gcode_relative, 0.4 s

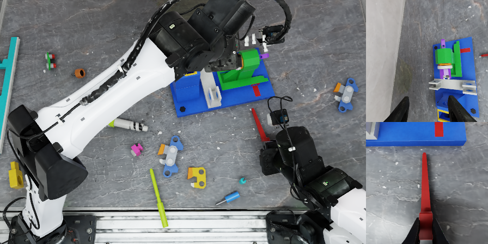R 205 -222 33, 58 15 -80, 22 -98 -2, 16. L 372 -101 244, 52 -40 -75, -85 -14 -51, 52. Camera 3 6 815, 32 -1 -95, -1 -100 1

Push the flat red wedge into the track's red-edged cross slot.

T1 G91 G1 X0.1 Y0.4 Z0.3 A0.1 B-0.2 C0.1 S0.0
